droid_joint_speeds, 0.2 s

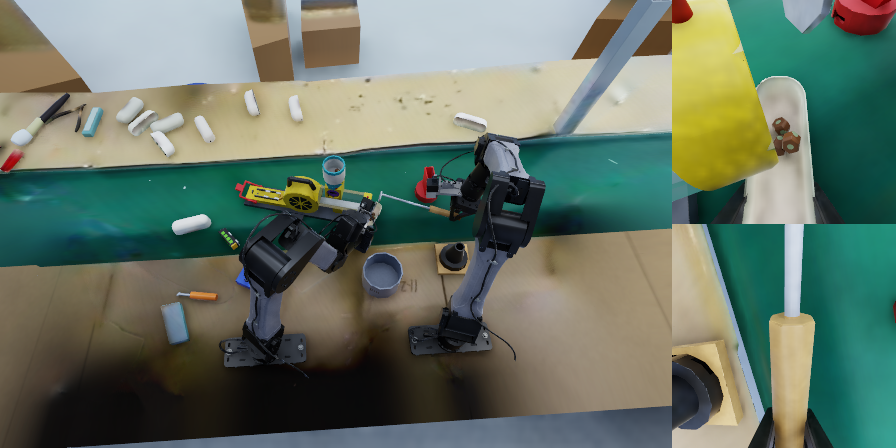R joints -18 115 89 -76 -11 -93, 323 -294 59, -14 26 -95, 94 -25 -21, 18. L joints -43 108 38 33 -7 -5, 333 -48 6, 66 -45 -60, -57 -82 -1, 35. Camera -193 49 982, 48 -1 -88, -6 -100 -2

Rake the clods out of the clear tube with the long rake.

[0.01, -0.01, -0.01, 0.02, 0.02, 0.02, 1.00, -0.10, -0.02, 0.06, -0.10, -0.10, -0.07, 1.00]
